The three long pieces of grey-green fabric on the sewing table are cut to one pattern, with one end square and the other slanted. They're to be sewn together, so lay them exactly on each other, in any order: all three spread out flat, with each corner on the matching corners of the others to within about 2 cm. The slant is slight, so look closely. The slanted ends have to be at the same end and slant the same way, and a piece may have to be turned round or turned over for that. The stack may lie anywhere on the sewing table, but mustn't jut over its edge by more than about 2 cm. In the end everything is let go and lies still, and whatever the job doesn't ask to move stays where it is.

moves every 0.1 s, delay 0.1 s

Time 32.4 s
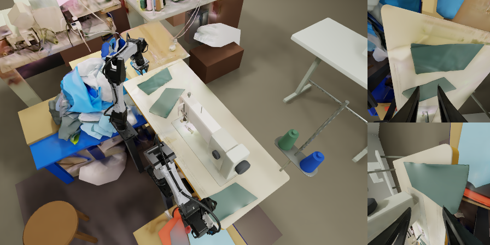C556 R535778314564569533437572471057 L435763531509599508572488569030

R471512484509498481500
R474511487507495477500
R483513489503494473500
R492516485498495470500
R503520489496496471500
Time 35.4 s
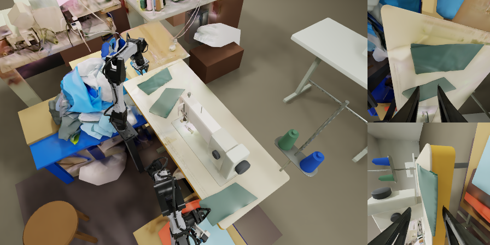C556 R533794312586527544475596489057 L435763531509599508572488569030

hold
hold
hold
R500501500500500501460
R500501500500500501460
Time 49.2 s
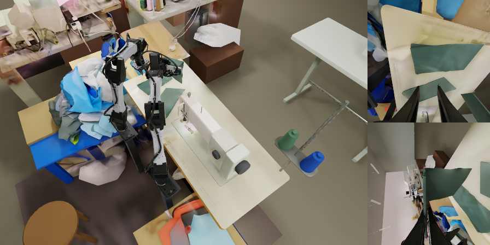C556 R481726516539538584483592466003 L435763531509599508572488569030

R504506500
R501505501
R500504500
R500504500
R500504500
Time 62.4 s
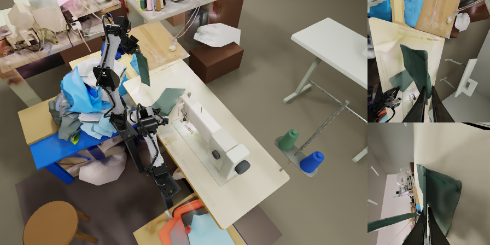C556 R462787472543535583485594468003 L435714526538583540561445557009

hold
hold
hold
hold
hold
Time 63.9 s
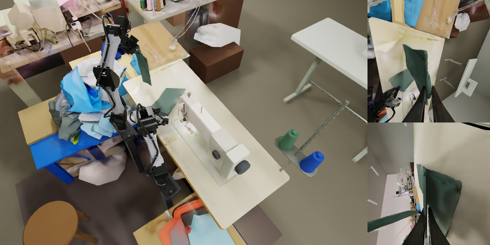C556 R462787472543535583485594468003 L435714526538583540561445557009

hold
hold
hold
hold
hold
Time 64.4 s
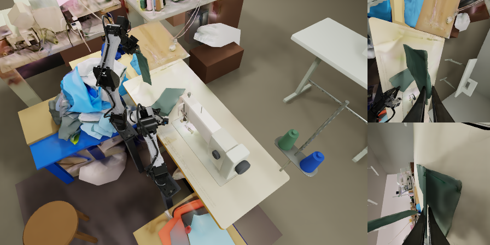C556 R462787472543535583485594468003 L435714526538583540561445557009

hold
hold
hold
hold
hold
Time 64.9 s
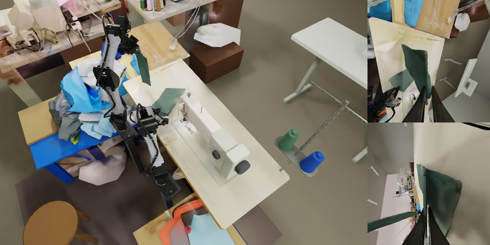C556 R462787472543535583485594468003 L435714526538583540561445557009

hold
hold
hold
hold
hold
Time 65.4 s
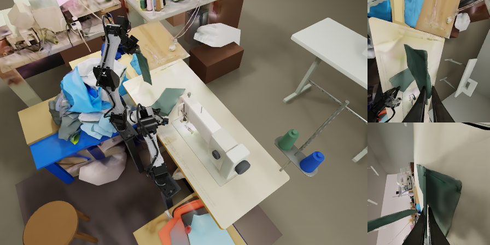C556 R462787472543535583485594468003 L435714526538583540561445557009

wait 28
L503500500503506504491
L505500499505513508491
L506500499508518512491
L509500499510521514491
L509500499511523515491
L508500499511523516491
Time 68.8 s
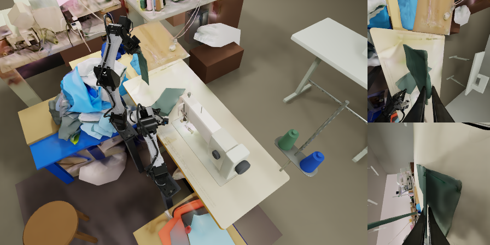C556 R462787472543535583485594468003 L437714526536584540576449540009

L508500499511523516491
L508500499511523517491
L507500499511523517491
L507500500511524517491
L508500500511524516491
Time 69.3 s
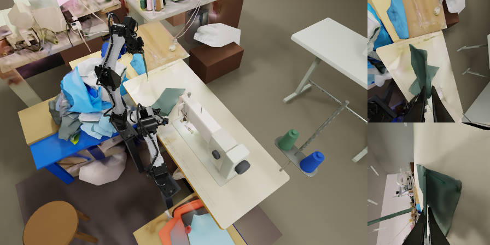C556 R462787472543535583485594468003 L441714525531585542592461511009

L509500500511524516491
L510499500511524516491
L511499501511524516491
L512499502512524515491
L513498502512524515491
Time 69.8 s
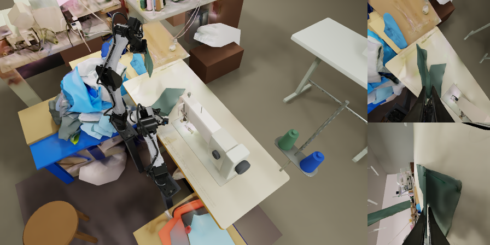C556 R462787472543535583485594468003 L445715524528586543596479480009

L514498502512524514491
L514500502512524514491
L515499503512524514491
L515502501511524515491
L516503501510524515491
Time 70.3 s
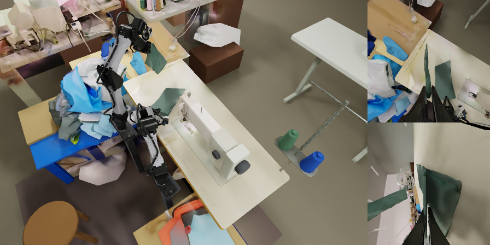C556 R462787472543535583485594468003 L450714524529584547587498451009

L517503502510524515491
L518503502511524515491
L519500503512524514491
L519499503512524514491
L519501503512524515491
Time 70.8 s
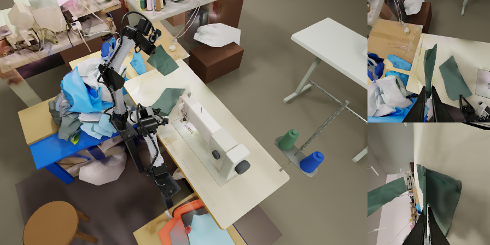C556 R462787472543535583485594468003 L457714525529582549568518429009

L521500505513523515491
L522498505514523515491
L523498505514522515491
L524498506515521515491
L525497507516520515491
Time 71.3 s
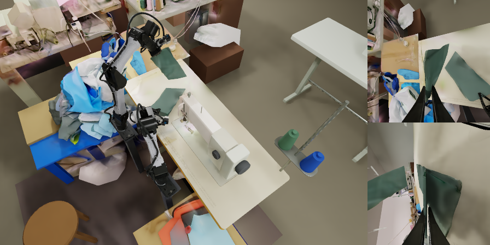C556 R462787472543535583485594468003 L466715527530580553540540418009

L525498507516520515491
L525499507515519516491
L525500507515519516491
L526499508516519516491
L526498508516519515491
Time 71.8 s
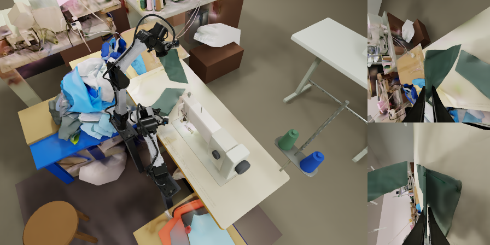C556 R462787472543535583485594468003 L477715529531574560511560421009

L523498506515518515491
L520500505513516514491
L517499504512514512491
L512499503508509509491
L510501502506508508491
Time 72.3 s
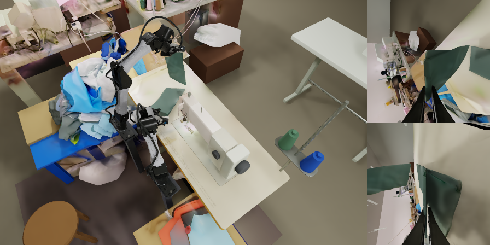C556 R462787472543535583485594468003 L485714532533568565487572432009

L511502502506507507491
L512499501506507506491
L512498501507507505491
L512499502506507505491
L511500501506507505491
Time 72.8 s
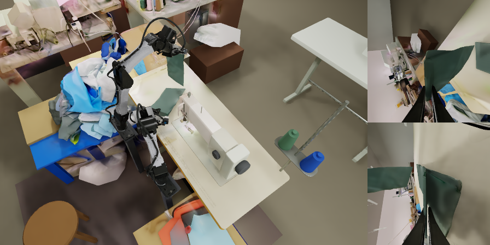C556 R462787472543535583485594468003 L488714533534566567477575438009

L508502500504505505491
L506502499502503503491
L504503499501502502491
L504502499
L504502499
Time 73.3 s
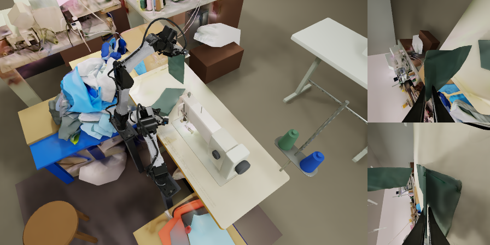C556 R462787472543535583485594468003 L489715533534565568473576441009

L504501499
L503501499
L502502500
hold
L500502500
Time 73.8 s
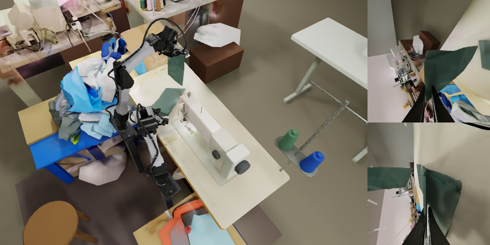C556 R462787472543535583485594468003 L490714533535565568472576442009

L500503499
L500503499
L500503500
L499503500
L499503500
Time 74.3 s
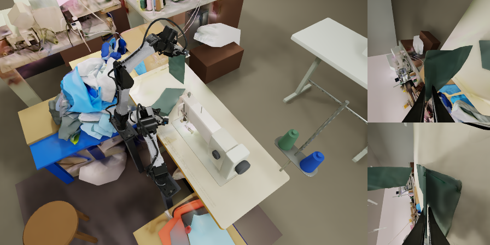C556 R462787472543535583485594468003 L490714533534565568472576442009

L500502500
hold
hold
hold
hold
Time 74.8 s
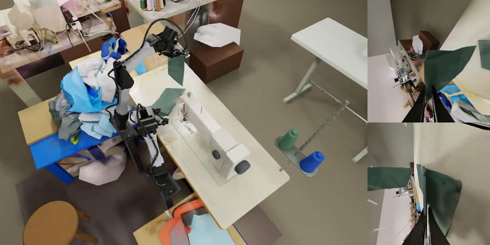C556 R462787472543535583485594468003 L490715533534565568472576441009

hold
hold
hold
hold
hold
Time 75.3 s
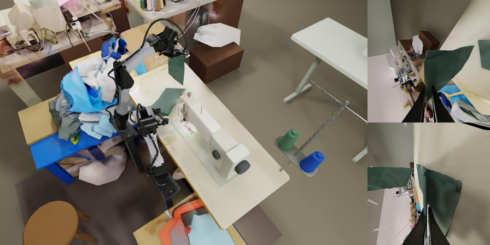C556 R462787472543535583485594468003 L490715533534565568471576441009

hold
hold
hold
hold
hold
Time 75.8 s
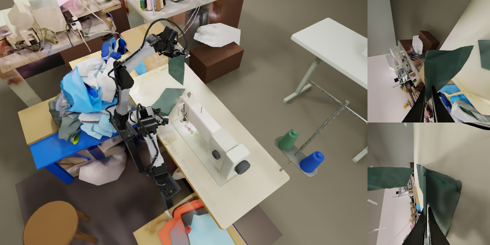C556 R462787472543535583485594468003 L490715533534565568471576441009

hold
hold
hold
hold
hold
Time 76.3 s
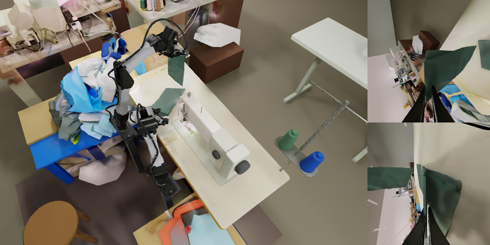C556 R462787472543535583485594468003 L490715533534565568471576441009

hold
hold
hold
hold
hold
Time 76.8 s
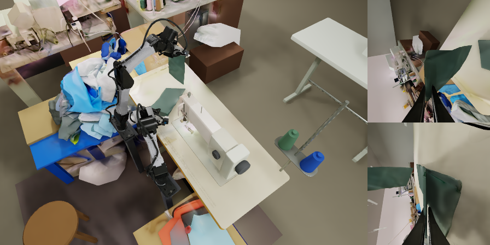C556 R462787472543535583485593468003 L490715533534565568472576441009

hold
hold
hold
hold
hold
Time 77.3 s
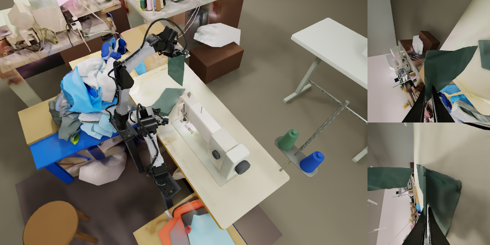C556 R462787472543535583485593468003 L490715533534565568472576441009

hold
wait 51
L507506505
L514511510
L516520507499500501491
L513525501497500502491
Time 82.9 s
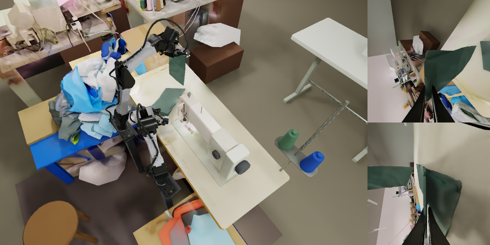C556 R462787472543535583485593468003 L493718535534565568472576441009

L503526488495500503491
L494532479493500504491
L486533471492499505491
L480525465491500503491
L484512471494500500491
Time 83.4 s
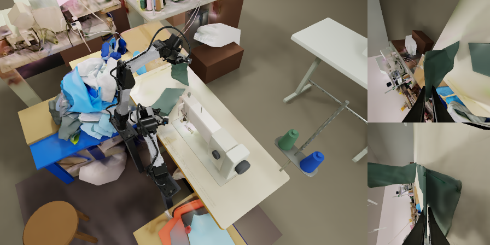C556 R462787472543535583485593468003 L493732528529574561466568434009

L483510471494500500491
L482515468493500501491
L485515471493500501491
L484517469492501501491
L482520466491501502491
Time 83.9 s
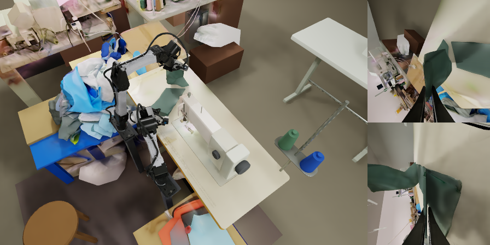C556 R462787472543535583485593468003 L487738520525579556465562429009

L483518468491501502491
L483518467490501502491
L482521465489501502491
L483519467490501501491
L483521466490501502491
